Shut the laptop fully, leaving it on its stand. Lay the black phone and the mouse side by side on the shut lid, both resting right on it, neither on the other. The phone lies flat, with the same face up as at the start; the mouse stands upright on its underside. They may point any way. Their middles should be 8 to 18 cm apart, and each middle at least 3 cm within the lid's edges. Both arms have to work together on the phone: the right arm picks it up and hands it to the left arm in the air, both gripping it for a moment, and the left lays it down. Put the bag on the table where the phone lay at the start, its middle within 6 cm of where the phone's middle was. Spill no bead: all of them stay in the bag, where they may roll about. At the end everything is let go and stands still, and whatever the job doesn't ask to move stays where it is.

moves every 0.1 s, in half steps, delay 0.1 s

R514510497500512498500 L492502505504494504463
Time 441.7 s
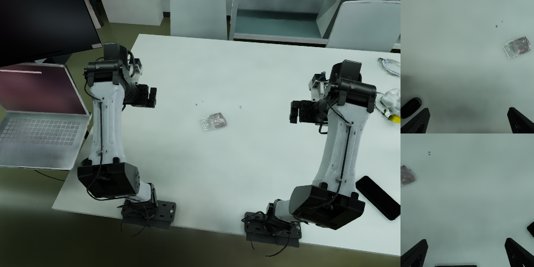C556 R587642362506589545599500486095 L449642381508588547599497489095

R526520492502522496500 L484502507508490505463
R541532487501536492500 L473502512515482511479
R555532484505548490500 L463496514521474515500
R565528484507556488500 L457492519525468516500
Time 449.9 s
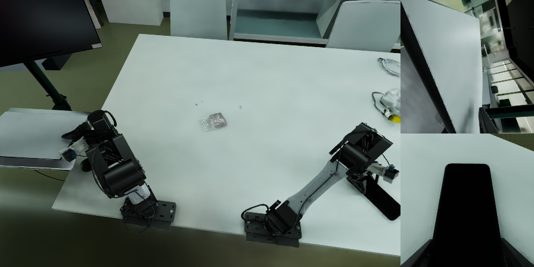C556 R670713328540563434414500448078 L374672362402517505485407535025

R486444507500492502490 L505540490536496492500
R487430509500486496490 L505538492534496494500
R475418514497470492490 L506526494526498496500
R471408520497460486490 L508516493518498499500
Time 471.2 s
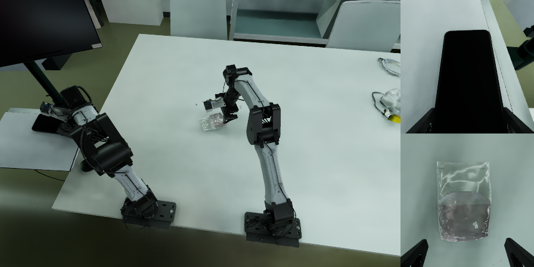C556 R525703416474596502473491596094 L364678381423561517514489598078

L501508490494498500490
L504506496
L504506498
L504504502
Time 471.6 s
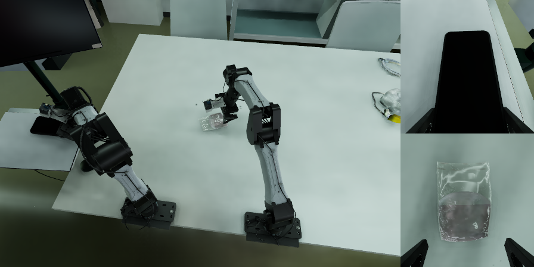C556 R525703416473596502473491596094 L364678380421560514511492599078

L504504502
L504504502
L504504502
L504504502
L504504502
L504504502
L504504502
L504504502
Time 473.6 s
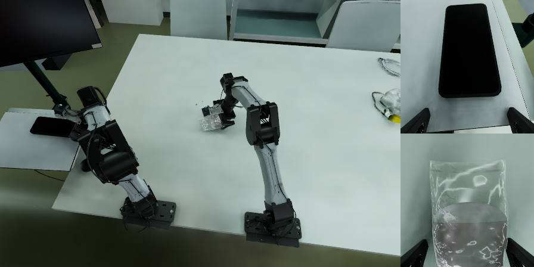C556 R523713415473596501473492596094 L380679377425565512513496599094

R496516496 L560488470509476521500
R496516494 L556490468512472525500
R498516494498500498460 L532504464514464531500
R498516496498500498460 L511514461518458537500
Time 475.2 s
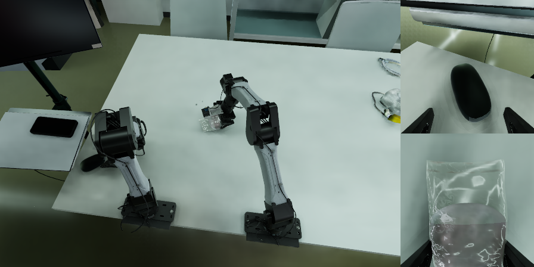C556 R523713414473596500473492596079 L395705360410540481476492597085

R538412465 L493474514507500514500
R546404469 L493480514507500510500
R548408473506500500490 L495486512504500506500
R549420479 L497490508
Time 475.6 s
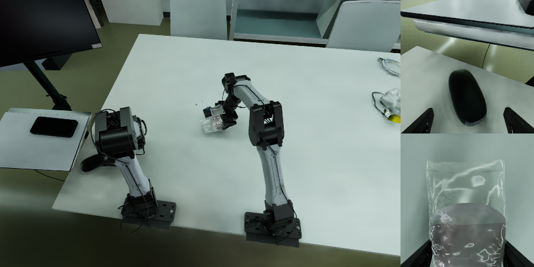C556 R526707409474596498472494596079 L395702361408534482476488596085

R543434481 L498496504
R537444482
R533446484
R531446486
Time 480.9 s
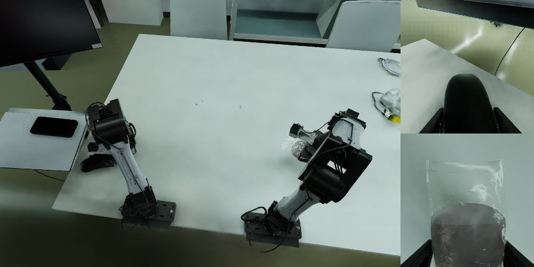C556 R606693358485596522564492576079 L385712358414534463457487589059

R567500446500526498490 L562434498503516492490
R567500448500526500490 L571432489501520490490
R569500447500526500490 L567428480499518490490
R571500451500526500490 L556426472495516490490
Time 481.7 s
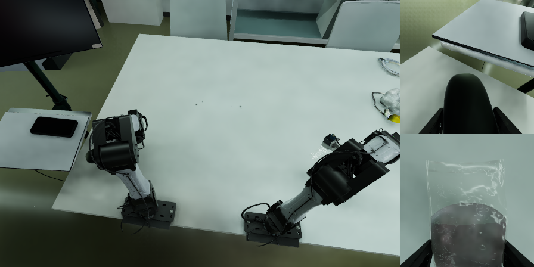C556 R630692342495596527585490551079 L399690357411541480470480593059

R571506451498526502490 L502410466490510501490
R569506451498528504490 L486408473490514503490
R569510451498528504490 L463416480490520505490
R569512449498530504490 L441424486492524507490
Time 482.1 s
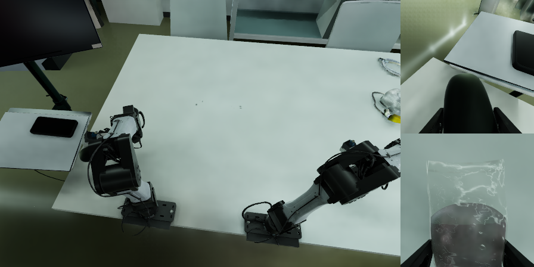C556 R643692334500596527592489538079 L399678352410541483473479594059

R567520450498530504490 L426448497491530509490
R567526450498530506490 L419466513491538509490
R567536452498528504490 L412474530493542510490
R569542453498526504490 L409468542499546512490
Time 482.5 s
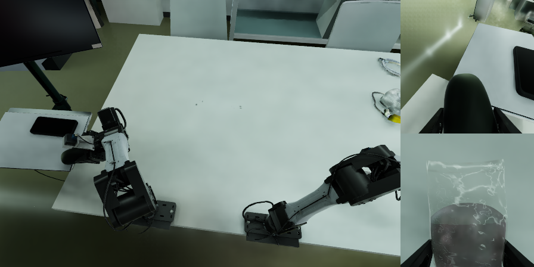C556 R654694326503596527597490524079 L388673346409540488479482596059

R567550456498524502490 L405460548503548516490
R569554457498522500490 L405454550507550518490
R566558460498520500490 L405460550507550520490
R562560464498518498490 L407462550509550521490
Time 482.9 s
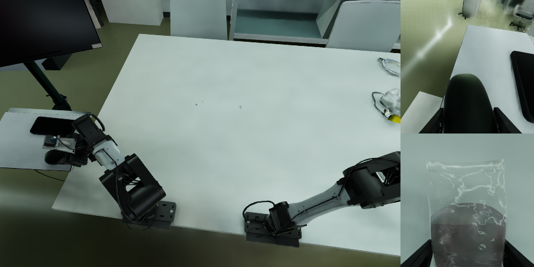C556 R664701319504596526599492513079 L373673346408540499492483598059

R554556468500516498490 L417470550510548523490
R546550473500514498490 L423474549512546525490
R541540477500512498490 L445476548512540525490
R535532482500510498490 L461480543512534525490
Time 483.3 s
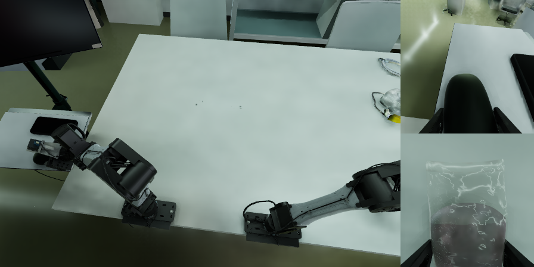C556 R671709314506596526599492507079 L359678347409540513506482598059

R523522488498508498490 L483486539509526521490
R514516493 L494492532507520518490
R508512495 L502492526505516514490
R506512496 L503494522503514510490
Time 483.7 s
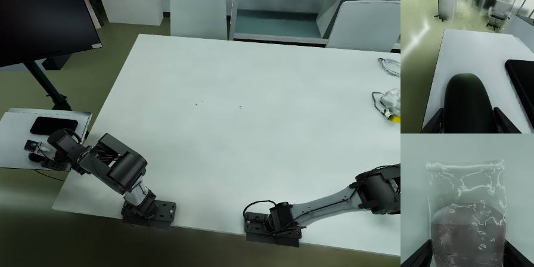C556 R674711313507596526599491505079 L355678349408533520513479597059

R506512496498504502516 L505494520501514508490
R506512496498504502516 L505494520500512506490
R504512496500502502514 L507494518500512506490
R500510496 L507494518500512506490
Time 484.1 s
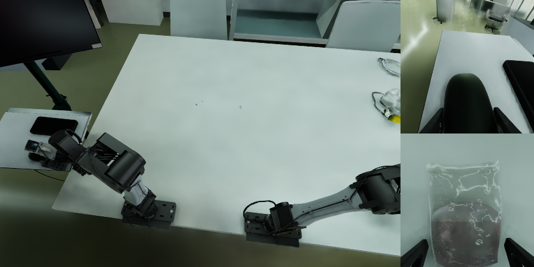C556 R675712313508596526600491504093 L355678350408532521515478597059

R500506496 L507494518500512506490
R500504498 L507494516500512506490
L505494514500510504490
L505494510500506502490
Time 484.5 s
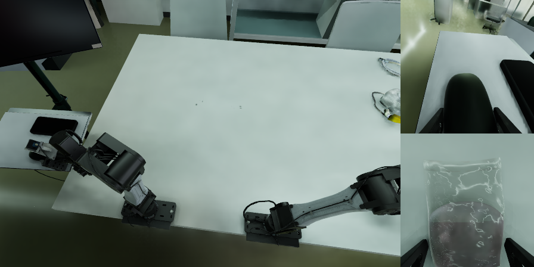C556 R675713312507596526600492503093 L355678351408530524518478596059

R500490498 L503496508500504502533
R498480496 L502496502500502502533
R493462490 L502492498500500502529
R487446487 L504490496
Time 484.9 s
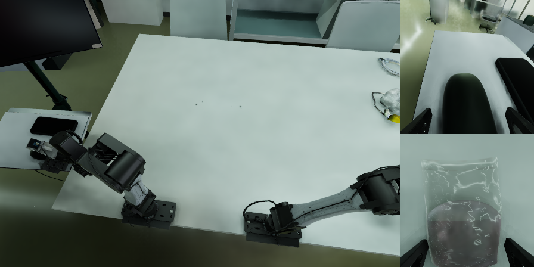C556 R675712312508596526600491503093 L356678352408530527521479595089

R479426487 L520478493
R473410490 L533466486
R461392492 L541448483
R457382493500496496500 L543438483
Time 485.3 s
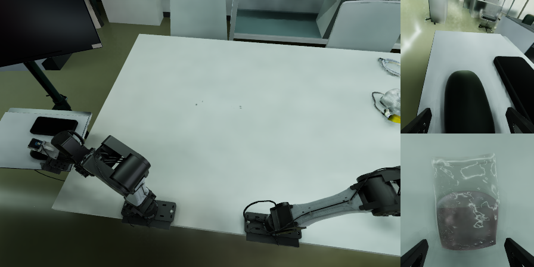C556 R673706309506597525600494501093 L359676351409530528522479595090

R456390495 L541434483
R456402495 L539432479498492496500
R462434496 L525442482498492496500
R470458498 L513454485500490496500
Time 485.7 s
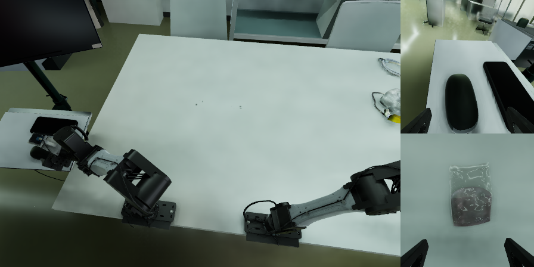C556 R670693309507596525600492501093 L366666350409528530524479595090

R480472499 L507472486500490496500
R486474501 L505476488500492496500
R488474501500496496500 L505464488502492500500
R492476501500496494500 L503452490504492504500
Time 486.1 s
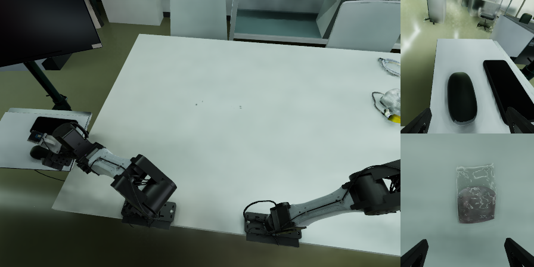C556 R667691308505597525600494501093 L368665349410532528523481595090

R494482500 L501454492506492506500
R496494500 L499462492506492506500
R496506500 L497468492506492506500
R496512500 L495468492506492506500
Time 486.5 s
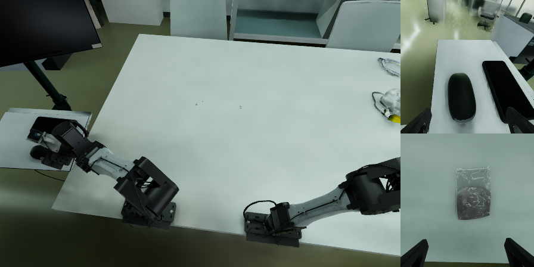C556 R667687308509596525599490503093 L369663349410532528523481595090

R496512500 L495466492506492506500
R498510500 L495466492506492506500
R500508500 L495468492506492506500
R502506500 L498478494504494506500
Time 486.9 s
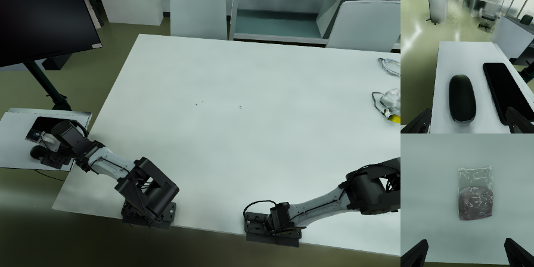C556 R666687308508596525600491503093 L368662349409532527522480596090

R502506500 L498492496
R502506500
R502506500
R502506502
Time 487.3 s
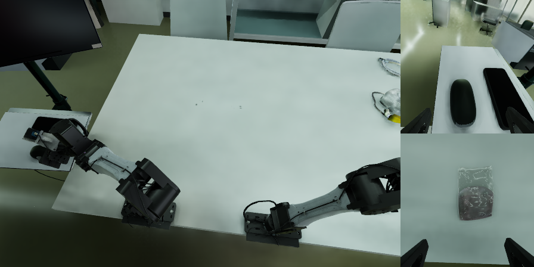C556 R666687308508596525600491503093 L368659348408529525519479596090

R502506502
R502504500
R502504500
R500504500
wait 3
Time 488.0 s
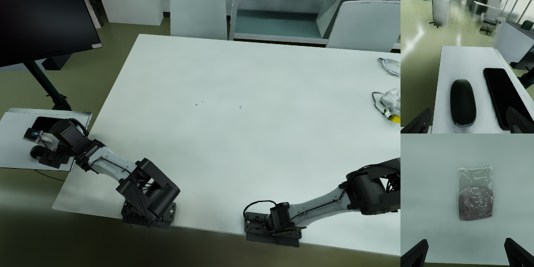C556 R667688308508596525600491503093 L368659348408529525519479596090

hold
hold
hold
hold
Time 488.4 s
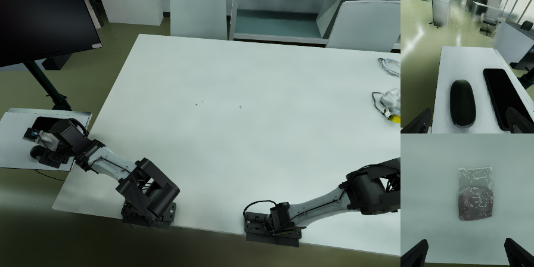C556 R667688308508596525600491503093 L368658348408529525519478596090

hold
hold
hold
hold
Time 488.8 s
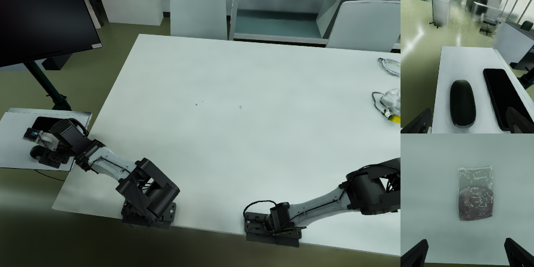C556 R667688308508596525600491503093 L368658348408529525519478596090

hold
hold
hold
hold
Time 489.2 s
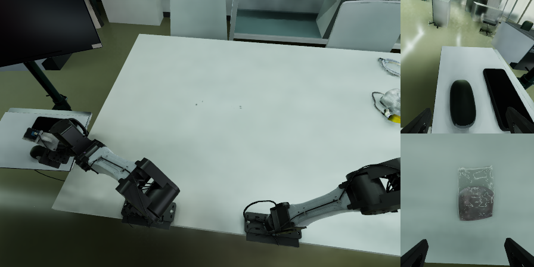C556 R667688308508596525600491503093 L368658348408529525519478596090

done
